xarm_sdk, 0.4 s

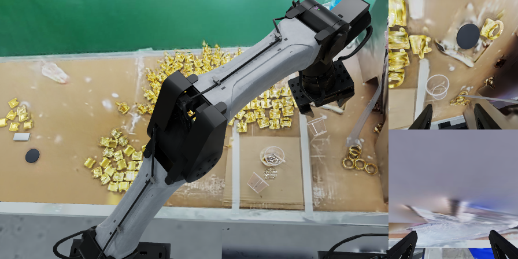R 111 -535 233, 84 -3 -54, 0 -100 5, 95. L 317 -169 73, -10 -32 -94, 26 -92 28, 54. Camera 1 3 696, 39 14 -91, 5 -99 -13
right.set_servo_cartesian([110.6, -534.9, 232.9, 174.7, -57.0, 4.6])
right.set_gripper_position(850)
left.set_servo_cartesian([317.0, -168.9, 73.3, 163.4, 10.1, 12.5])
left.set_gripper_position(484)

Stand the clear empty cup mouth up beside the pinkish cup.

right.set_servo_cartesian([110.7, -534.8, 233.1, 174.7, -57.1, 4.5])
left.set_servo_cartesian([310.8, -160.6, 60.8, 166.0, 13.4, 13.5])
left.set_gripper_position(480)
